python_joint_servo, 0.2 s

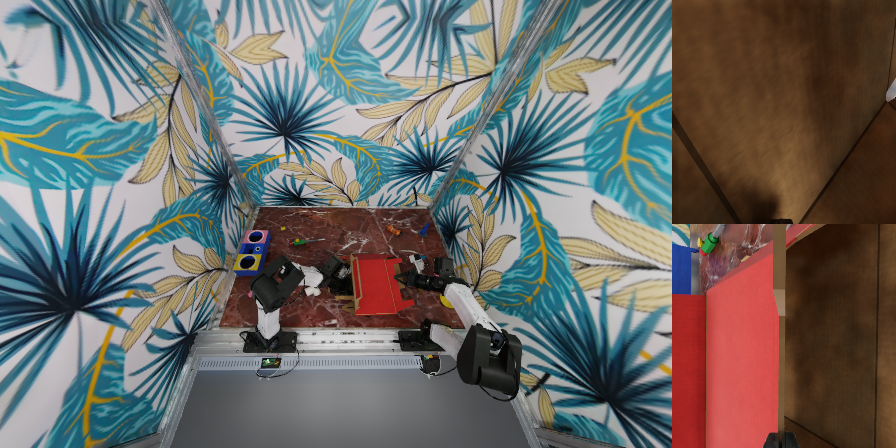R joints -14 60 28 -36 -56 9, 220 -215 118, 39 75 -53, 2 -58 -81, 2. L joints -44 106 45 4 42 -42, 188 -31 17, -18 -75 -64, -15 -62 77, 0. Camera -105 62 890, 63 -2 -78, -1 -100 2
right.servo_j([-0.239, 1.056, 0.493, -0.626, -0.969, 0.149])
right.gripper.move(0.002)
left.servo_j([-0.759, 1.859, 0.781, 0.065, 0.727, -0.730])
left.gripper.move(0.000)

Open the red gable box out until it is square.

right.servo_j([-0.236, 1.062, 0.509, -0.628, -0.959, 0.160])
right.gripper.move(0.000)
left.servo_j([-0.762, 1.891, 0.779, 0.064, 0.714, -0.751])
